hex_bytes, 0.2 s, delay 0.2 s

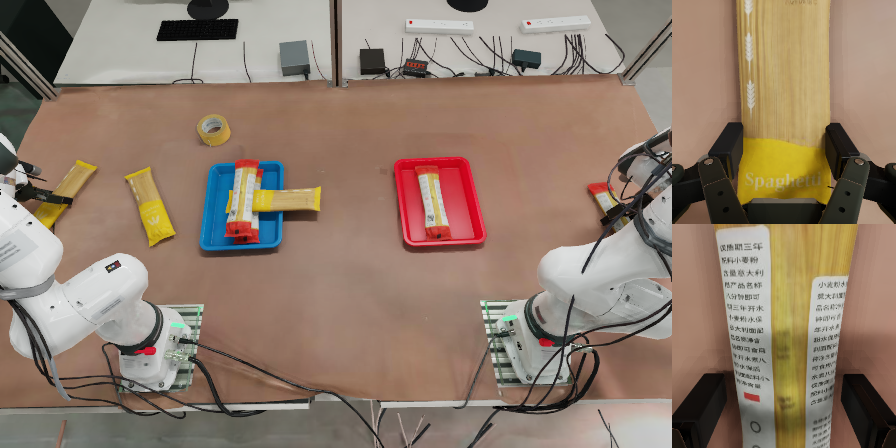R 899 1062 525, 0 100 0, 99 0 15, 82. L -980 1057 631, 13 93 36, 94 0 -35, 68. Camera 1073, -2 90 44, 100 2 0

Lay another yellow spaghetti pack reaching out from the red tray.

8008008008008008000018257FE7A87F77E87FEAD3
